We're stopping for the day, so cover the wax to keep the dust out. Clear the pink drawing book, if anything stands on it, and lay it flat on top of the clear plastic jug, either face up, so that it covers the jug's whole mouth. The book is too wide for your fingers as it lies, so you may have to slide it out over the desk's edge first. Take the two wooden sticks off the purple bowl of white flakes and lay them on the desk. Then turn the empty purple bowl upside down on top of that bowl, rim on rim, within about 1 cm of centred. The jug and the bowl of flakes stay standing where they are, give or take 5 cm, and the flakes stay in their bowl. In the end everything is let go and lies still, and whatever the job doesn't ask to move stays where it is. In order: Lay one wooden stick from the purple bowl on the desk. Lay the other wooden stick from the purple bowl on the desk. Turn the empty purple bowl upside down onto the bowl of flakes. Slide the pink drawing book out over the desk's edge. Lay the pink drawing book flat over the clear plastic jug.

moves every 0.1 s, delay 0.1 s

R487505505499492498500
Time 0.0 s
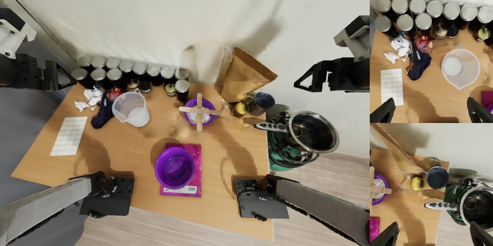C567 R591566307501588548600500497093 L413563310500586551600503494094

R474510509498484497500
R463517511496477496500
R460521510495475496500
R460522509494475496494
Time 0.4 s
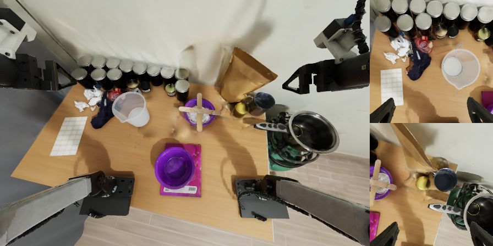C567 R583569309496589545599498513093 L413563310500586551600503494094

R460521508495475496494
R472514506497482497500
R473516505497482498492
R469517505496481498492
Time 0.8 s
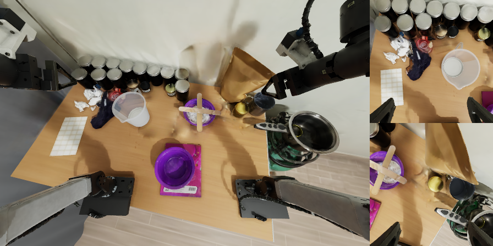C567 R572575312489591539594496535087 L413563310500586551600503494094

R472515504496483499500
R469519505496481498492
R467520505496480498492
R471516503497483499500
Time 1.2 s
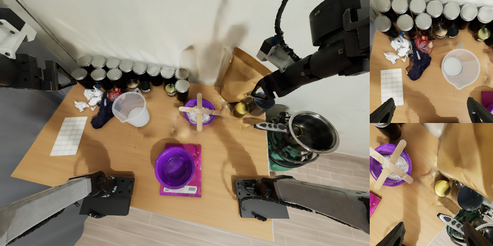C567 R563579314486593534586495551075 L413563310500586551600503494094

R469519504496481499492
R468521504496480499492
R471518502497482500500
R468521502496480500492
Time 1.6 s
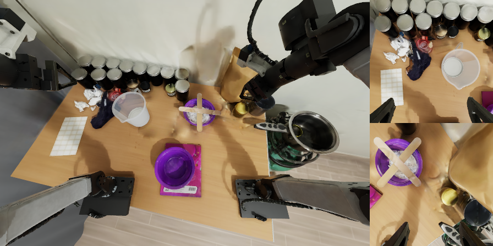C567 R554585316483594528575494565066 L413563310500586551600503494094

R467522502497479500492
R471517501497482500500
R467518503498480501492
R465517505498478501492
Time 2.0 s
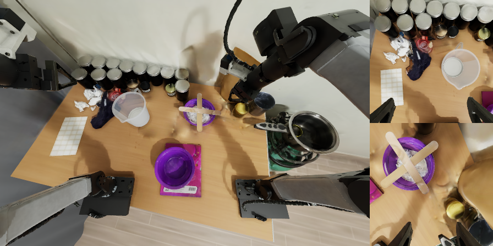C567 R546591318480595522563495578057 L413563310500586551600503494094

R459522505498474501490
R457525505498473501494
R468516503499479502500
R469515502500480503500
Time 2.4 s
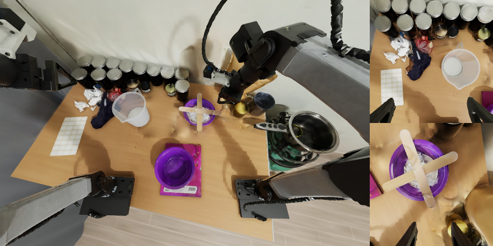C567 R536600320478596514544497590045 L413563310500586551600503494094

R470515501500480503500
R469517500500481503500
R474519498499484502500
R481517497499488502500
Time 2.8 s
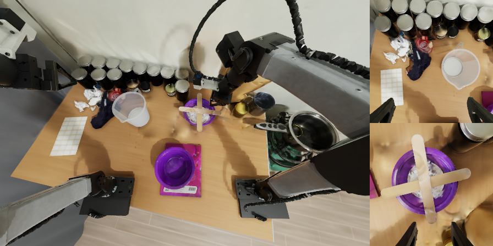C567 R529606321475596511528496596045 L413563310500586551600503494094

R486516495498490502500
R489518493497492502500
R490518492496493501500
R490516491496494501500
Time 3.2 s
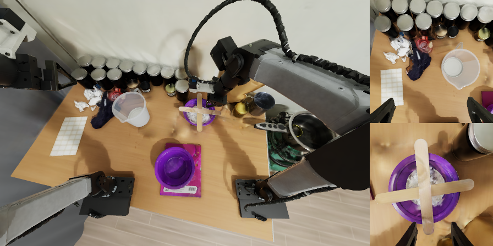C567 R526610322474596511521495598045 L413563310500586551600503494094

R490514491496494501500
R491513491496495501500
R495511490494496500500
R498510488493498499500
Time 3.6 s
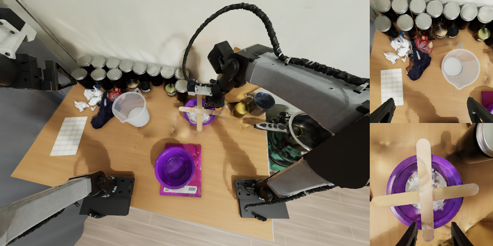C567 R524612322474596510518494598045 L413563310500586551600503494094

R498508488493498499500
R497506489494498500500
R497505489495498500500
R497505489495498500500
R497505489495498500500
R497505489495498500500
R497505489495498500500
R498505490495498500500
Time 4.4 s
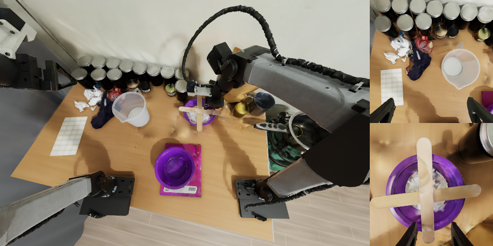C567 R524613322474596509517495598045 L413563310500586551600503494094

R499505492495499500500
R500504495497499500500
R500502496
R500501497
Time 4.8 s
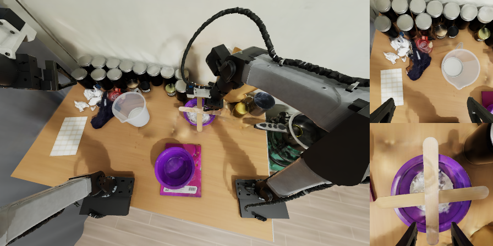C567 R524614320474596506516498599045 L413563310500586551600503494094

R500501498
R500501498
R500501498
R500501498
R500500498
R500501498
R500500498
R500500498
R500500498
R500500498
R505511501500500501500
R510522505502500502500
R510528506
R505524510503500502500
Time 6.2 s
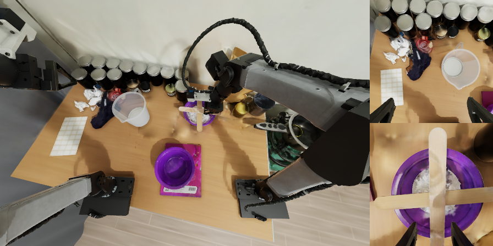C567 R525620317475597503515501599045 L413563310500586551600503494094

R500515514505501503500
R498513513504501503500
R500512510503501502500
R501510509
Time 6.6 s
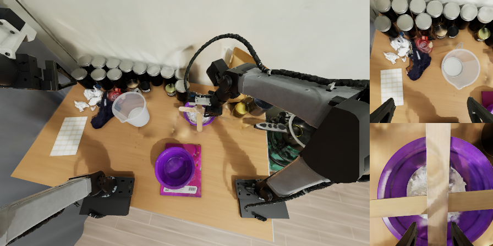C567 R526626318474596504515500599045 L413563310500586551600503494094

R501506505501501500500
R501504502
R502502501
R502502502
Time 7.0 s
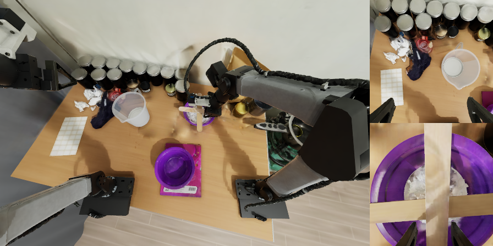C567 R525628318474596504514500599045 L413563310500586551600503494094

R502500504500502500495
R502499505501502500495
R502498505501502500492
R502499505501502500492
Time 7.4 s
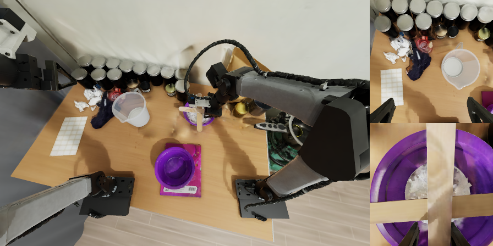C567 R526628318474596504514500599040 L413563310500586551600503494094

R502498505501502500492
R502498505501502500492
R502499505501502500492
R502498505501502500492
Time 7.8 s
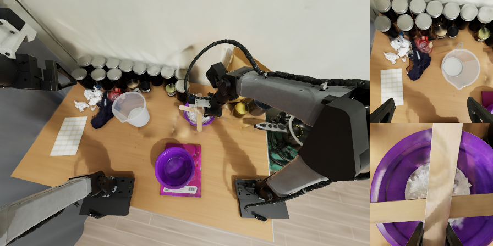C567 R526628318474596504514500599028 L413563310500586551600503494094

R502499505501502500492
R502498505501501500492
R502498505501501500495
R502499505501502500495
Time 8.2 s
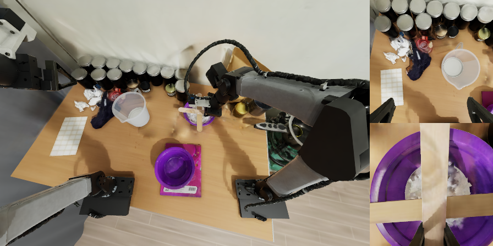C567 R526628318474596504514500599024 L413563310500586551600503494094

R500485508503502501506
R499471511505502502500
R499459511506502502500
R499451510506502502500
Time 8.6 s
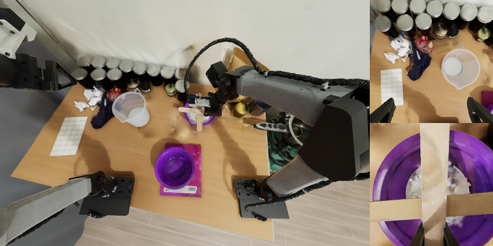C567 R525627318474596504514500599024 L413563310500586551600503494094

R502462505504502501500
R504476502502501501500
R505489499500501500500
R504494500500502499500
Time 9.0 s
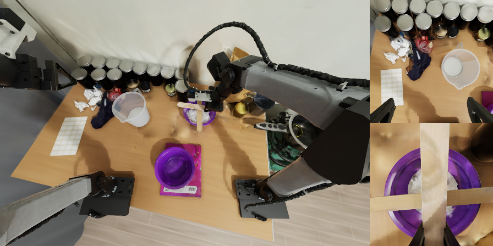C567 R525620319473596505514499599024 L413563310500586551600503494094

R503496501500502499500
R503497502
R503497503
R503497503
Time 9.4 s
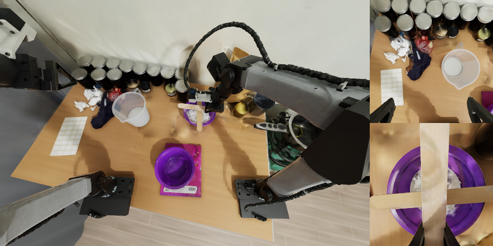C567 R525620318474596504515500599024 L413563310500586551600503494094

R503496503
R503496503
R503497503
R503496503
R503496503
R503496503
R503496503
R503496503
R503497503
R502496503
R502496503
R488488505501506500500
R475479508501512501500
R462479511502518502500
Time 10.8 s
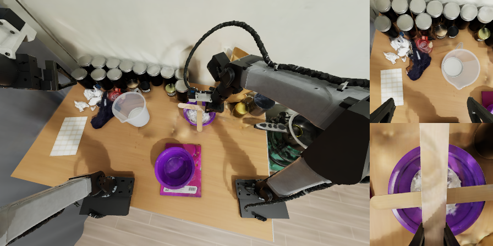C567 R525619319474596504518501598024 L413563310500586551600503494094

R454488509501522502500
R467499505499519501500
R468504505499522500500
R466502506500525501500
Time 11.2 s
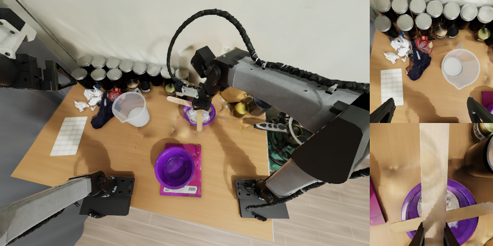C567 R512615319473596508532501595024 L413563310500586551600503494094

R457499506502528502500
R452499505503528503500
R453502506502529502500
R454506508502530501500
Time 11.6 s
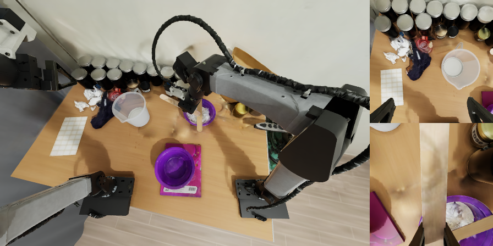C567 R499615317475596512552503585024 L413563310500586551600503494094

R467506510502524500500
R471513511502520500500
R473517514502518499500
R468520518502517499500
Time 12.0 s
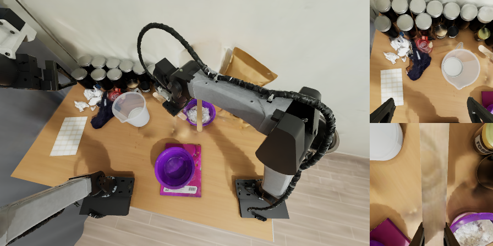C567 R488619318478596516569504573024 L413563310500586551600503494094

R471530515503513499500
R480534511503509499500
R488532509503507499500
R489528512505505501500
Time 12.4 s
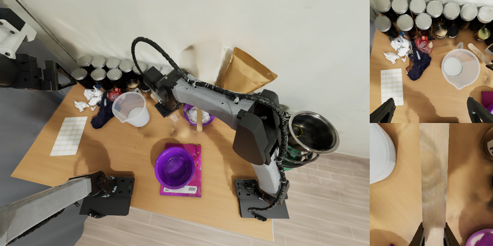C567 R480628320481597517576503565024 L413563310500586551600503494094

R490523511505504501500
R492522508504502500500
R493520507504502500500
R495519506504501500500
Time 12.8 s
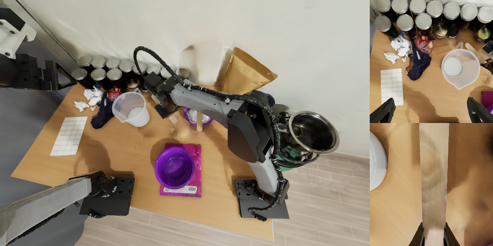C567 R479633322481596519578503562024 L413563310500586551600503494094

R496518505503501500500
R496517505503501499500
R495516505503501500500
R496515504503501499500
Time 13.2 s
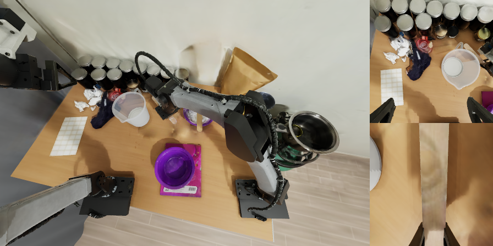C567 R478636322481596519579503562024 L413563310500586551600503494094

R499513502
R500511501502500498500
R501509501
R499506502
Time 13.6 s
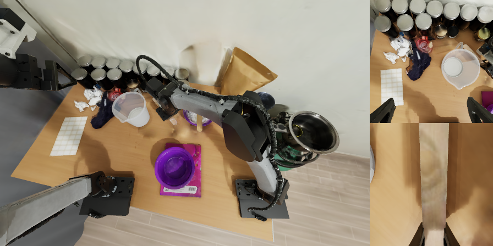C567 R479639322482597519579503562024 L413563310500586551600503494094

R499506503
R499506503
R499506503
R499506502
R499506502
R499506502
R498505502
R498505502
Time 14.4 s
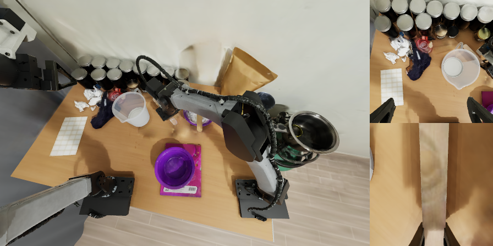C567 R479639322482597519579502562024 L413563310500586551600503494094

R498505501
R499505502
R499505502
R499505502
R499505501
R499504502
R499504501
R499504501
R499504501
R499504501
R499504501
R500504501
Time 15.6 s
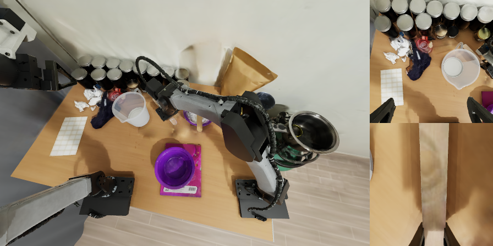C567 R479639322483596520579501562024 L413563310500586551600503494094

R500503501
hold
hold
hold
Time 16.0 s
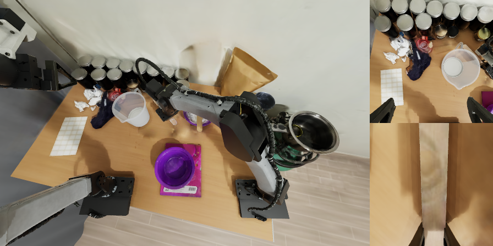C567 R479640322483596520579501562024 L413563310500586551600503494094

hold
R500500501500500500520
R500500501500500500520
R500500501500500500513
hold
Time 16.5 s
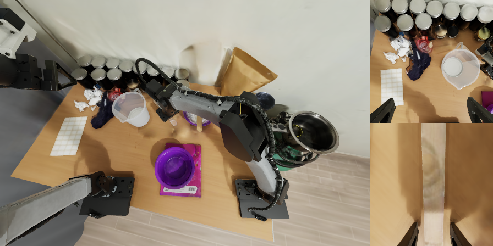C567 R479640322483596520579501562043 L413563310500586551600503494094

hold
hold
R498474503501501502500
R496449505503501503500
R511434508502509503500
